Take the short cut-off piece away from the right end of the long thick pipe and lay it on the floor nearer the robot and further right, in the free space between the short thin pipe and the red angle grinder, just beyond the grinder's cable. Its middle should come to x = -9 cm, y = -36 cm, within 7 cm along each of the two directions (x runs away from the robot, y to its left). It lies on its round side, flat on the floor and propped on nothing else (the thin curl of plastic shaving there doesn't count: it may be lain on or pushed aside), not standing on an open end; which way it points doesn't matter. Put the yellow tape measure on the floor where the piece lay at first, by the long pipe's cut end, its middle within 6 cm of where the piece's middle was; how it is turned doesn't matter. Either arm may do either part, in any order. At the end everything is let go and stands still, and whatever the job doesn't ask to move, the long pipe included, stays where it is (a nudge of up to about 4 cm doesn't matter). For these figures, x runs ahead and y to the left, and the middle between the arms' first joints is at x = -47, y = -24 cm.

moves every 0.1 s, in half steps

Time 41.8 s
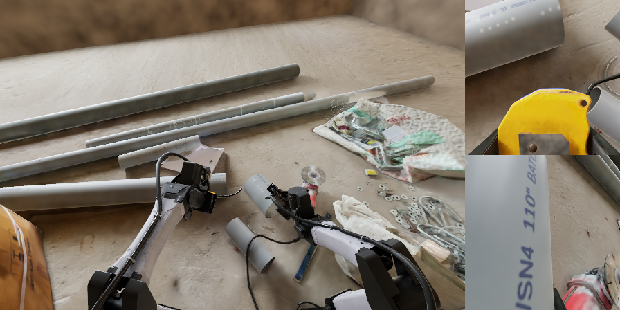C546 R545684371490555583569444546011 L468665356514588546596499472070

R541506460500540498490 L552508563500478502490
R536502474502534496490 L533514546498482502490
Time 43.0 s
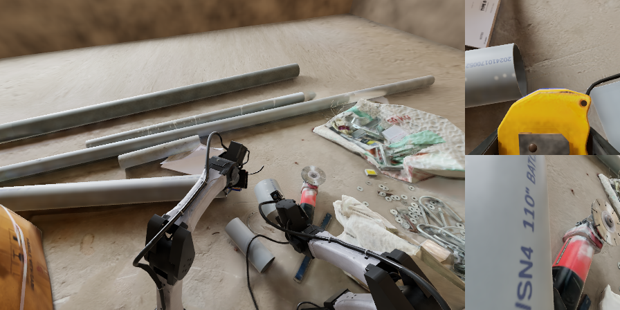C546 R550687359518557580580444521011 L495666379508586549599497488070

R520484507508536497490 L547552557498484506490
R517480515508530497490 L534554540496488508490
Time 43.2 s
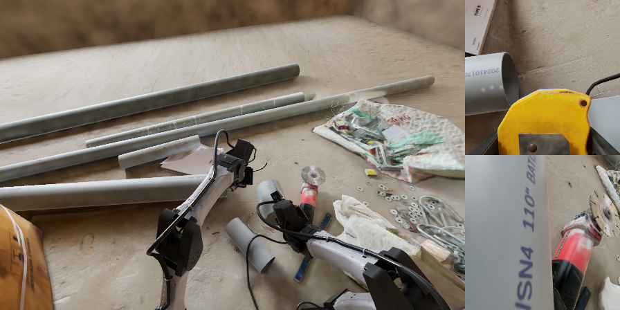C546 R551687358522557579581444517011 L500668383507587549599497490070

R517480517510530497490 L518572531496490508490
R517480515510532495490 L508584527496490508490
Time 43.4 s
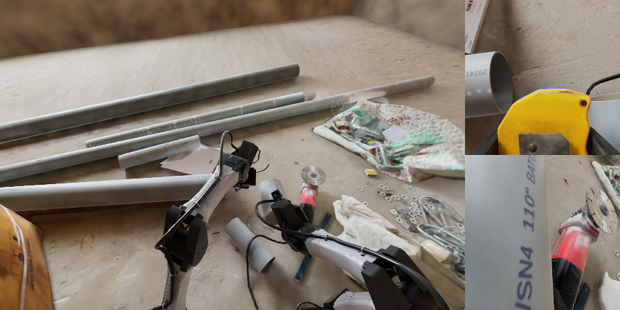C546 R551687358526557578582444514011 L502672384507587549600497491070

R515484511508532495490 L510598531496490508490
R515482513510528495490 L507590520494492508490
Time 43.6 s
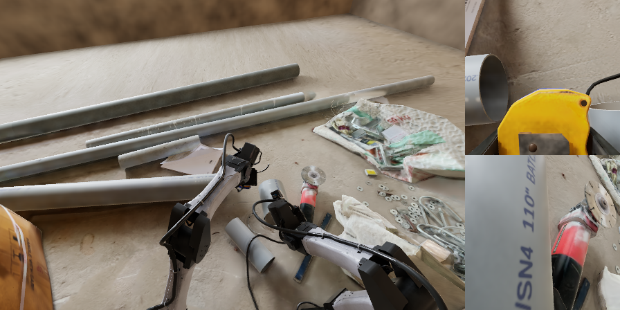C546 R551688358529557576582444510011 L504677386506587548600497493070

R515488515510526495490 L501598512492494507490
R515498515510524493490 L495602510492496507490
